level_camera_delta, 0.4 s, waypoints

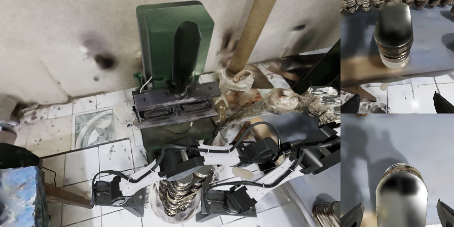R 707 709 334, 24 97 3, 16 -1 -99, 91. L 463 741 280, 85 52 14, 17 0 -99, 91. Camera 842, 2 83 56, 100 -2 0

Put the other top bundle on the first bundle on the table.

R499504499499500501501 L500500500500500500501
